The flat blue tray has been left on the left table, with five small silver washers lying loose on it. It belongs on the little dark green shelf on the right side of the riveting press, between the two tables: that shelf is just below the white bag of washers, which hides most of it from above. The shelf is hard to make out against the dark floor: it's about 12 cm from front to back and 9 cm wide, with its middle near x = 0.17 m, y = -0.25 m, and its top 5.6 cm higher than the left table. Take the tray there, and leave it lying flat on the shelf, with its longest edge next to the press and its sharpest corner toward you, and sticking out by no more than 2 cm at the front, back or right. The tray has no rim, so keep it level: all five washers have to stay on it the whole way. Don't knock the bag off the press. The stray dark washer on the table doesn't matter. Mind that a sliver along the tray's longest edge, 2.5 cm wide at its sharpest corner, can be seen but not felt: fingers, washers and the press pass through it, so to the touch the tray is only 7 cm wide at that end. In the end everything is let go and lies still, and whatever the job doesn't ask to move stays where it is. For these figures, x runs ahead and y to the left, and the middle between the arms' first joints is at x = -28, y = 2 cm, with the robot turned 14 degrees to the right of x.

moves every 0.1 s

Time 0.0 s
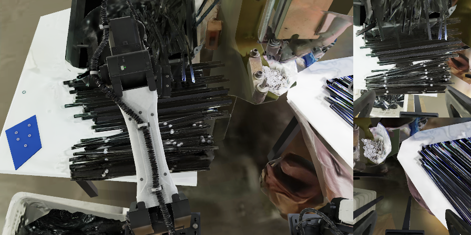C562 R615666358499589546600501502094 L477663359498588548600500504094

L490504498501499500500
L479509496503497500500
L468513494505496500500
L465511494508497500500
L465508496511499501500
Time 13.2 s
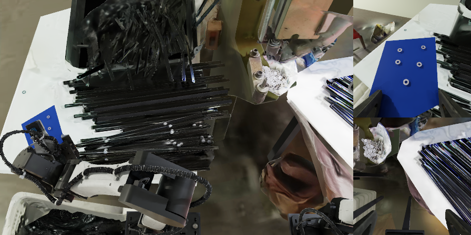C562 R615666358499589546600501502094 L413708340458554573586498551075

L531494496499495499490
L529495496499495499490
L531499496499495498490
L541502496499496498490
L530500496499496499490
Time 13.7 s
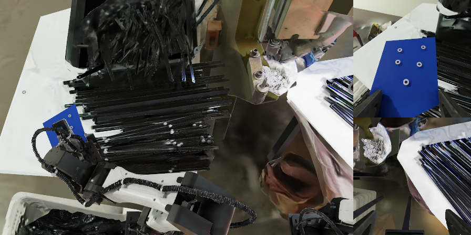C562 R615666358499589546600501502094 L428706340458553573586498551075

L529500497499496499490
L531503497498497498490
L540504498498498498490
L529502497499497499490
L528504497498498498490
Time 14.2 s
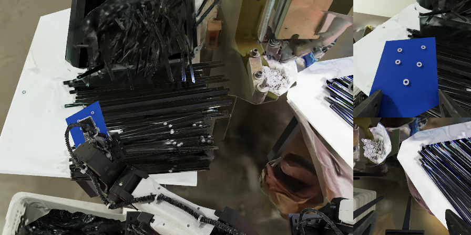C562 R615666358499589546600501502094 L443705342460552575588499547075

L530506497498499497490
L538506499498501498490
L528504498
L526504498498500499490
L527505499497501498490
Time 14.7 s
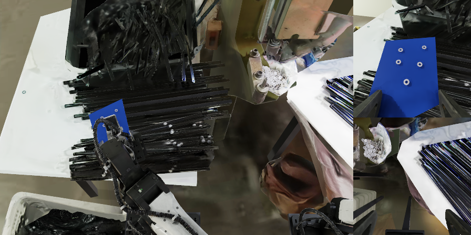C562 R615666358499589546600501502094 L458706344468553579592498538075

L534505500498504499490
L524503499
L521503499499501500490
L523503501499502500490
L531500504500506501490
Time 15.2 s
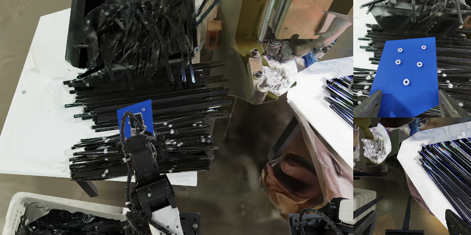C562 R615666358499589546600501502094 L475707346484555582598497521075

L520498503
L517497503502501501490
L519496504502502501490
L529495506503506501490
L533495506503508501490
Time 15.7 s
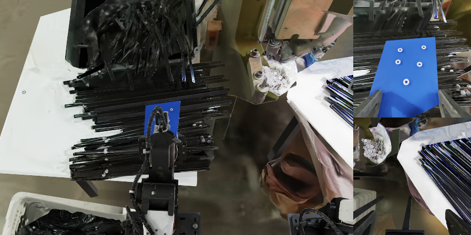C562 R615666358499589546600501502094 L491708347500556583600497502075

L531495507503506501490
L530493508504506500490
L532490509506506499490
L534486510508506498490
L537484510509506498490
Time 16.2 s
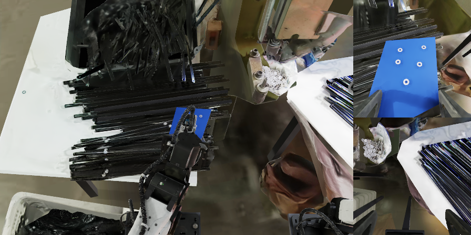C562 R615666358499589546600501502094 L508712346517561578598499479075

L525483511509501497490
L525481509509500496490
L529479507510501495490
L538480504509504495490
L530479507509501495490
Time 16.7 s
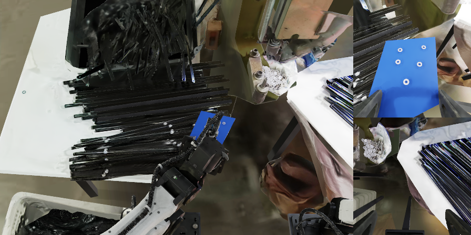C562 R615666358499589546600501502094 L522714343528563573593501464075

L530476507510498493490
L535473506510498492490
L544472503510500491490
L534471507510497491490
L535471509510495490490
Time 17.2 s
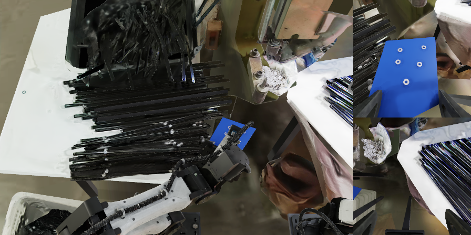C562 R615666358499589546600501502094 L534716340533564570589503455075

L538471508510494490490
L548471506509496489490
L538473508509495489490
L537475509508493489490
L542473509509492488490
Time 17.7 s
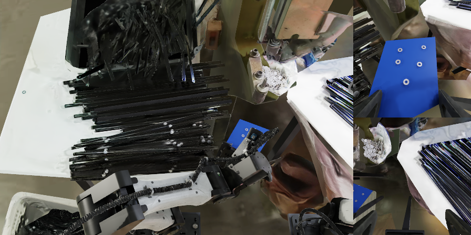C562 R615666358499589546600501502094 L548716338535563569588503452075

L551475507508492489490
L541476508508492489490
L539476511508491489490
L541478512508490490490
L549481511507490491490
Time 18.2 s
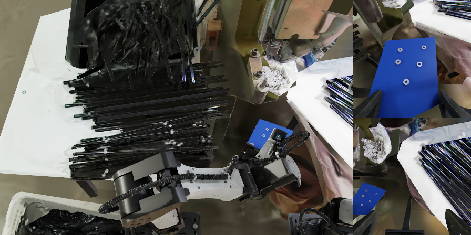C562 R615666358499589546600501502094 L563716338535562570589503454075

L540481509507491491490
L538482512507489491490
L540483514507488492490
L547486516507487493490
L535488512507489494490
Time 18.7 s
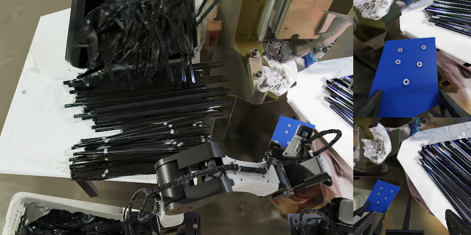C562 R615666358499589546600501502094 L580716341533560573591499459075

L530490515507488496490
L530493517506486497490
L538494521506485498490
L527495518506487499490
L521496521506485500490
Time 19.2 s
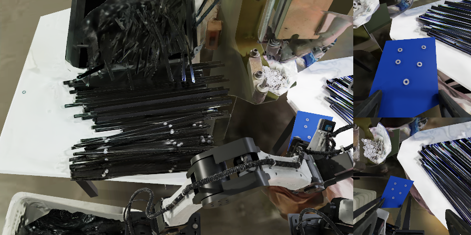C562 R615666358499589546600501502094 L595717346529559576594497467075

L520498524506483501490
L528499529506481501490
L517500526506484501490
L510501530506482503490
L507500532506481504490
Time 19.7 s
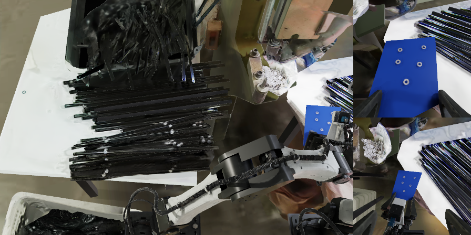C562 R615666358499589546600501502094 L608718354519559579598495480075

L512499533507481503490
L505502529506482504490
L496503521506485505490
L494502519506487506490
L492501518506488506490
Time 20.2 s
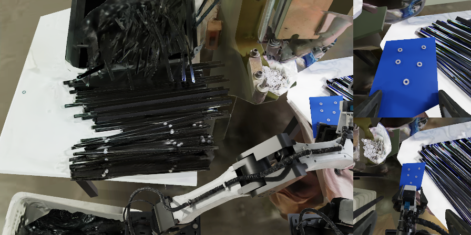C562 R615666358499589546600501502094 L614719362509559580600494493075

L494499518507489505490
L492500517507489505490
L492501515507490505490
L493500514507491505490
L492500514507491505490
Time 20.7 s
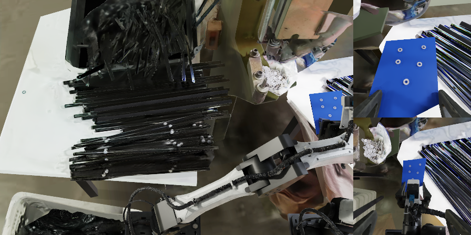C562 R615666358499589546600501502094 L616719366504560580600494499075

L492500514507491505490
L490500512507492505490
L488500509507493506490
L488499507507494506490
L490498507508494505490
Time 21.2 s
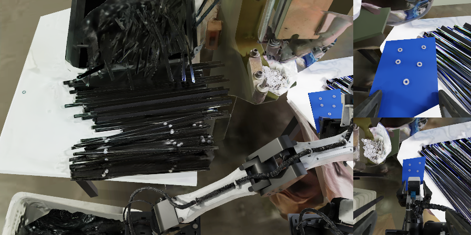C562 R615666358499589546600501502094 L617720367502560580600495502075

L491498507508495504490
L491499507508495504490
L491499507508495504490
L490499507508495505490
L490499507508495505490
L490500507508495505490
L490500506507495505490
L490500506507495505490
L490500506507495505490
L491499507508495504490
L492499507508495504490
L493499506507496503490
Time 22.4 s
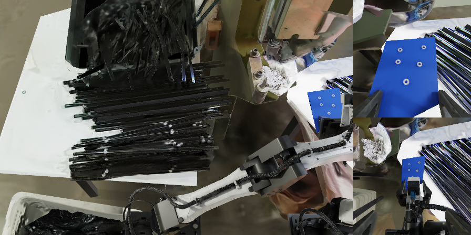C562 R615666358499589546600501502094 L616720368500559581600496503075

L493498506507496503490
L493498505506496503490
L493498505506496503490
L493498505506496503490
L494498505506496503490
L494498505506496503490
L494497505506497503490
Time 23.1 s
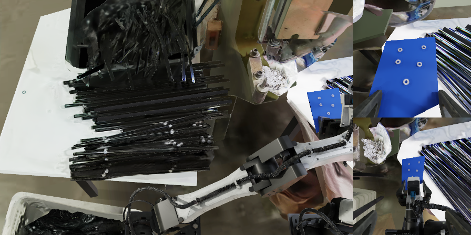C562 R615666358499589546600501502094 L616720368500559581600496503075

L493497505506497503490
L493497505506497503490
L492498505506497504490
L493497505506497504490
L493497505506497504490
L492497505506497504490
L493497505506497503490
L493497505506497503490
L492498505506497504490
L492497505506497504490
L493498505506497504490
L493497505506497504490
L492498505506497504490
L493497505506497504490
L493497505506497504490
L493497505506497504490
L493497505506497503490
L493497505506497503490
L494498505506497503490
L493499504505497503490
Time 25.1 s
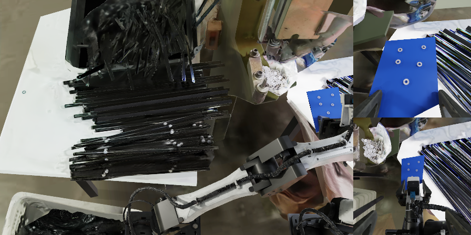C562 R615666358499589546600501502094 L616719368499558582600496504075

L494499504505497503490
L494500503504498503490
L494500503504498503490
L490499511505496503490
L486500518505494503490
L479500531505492504490
L473500540506490504490
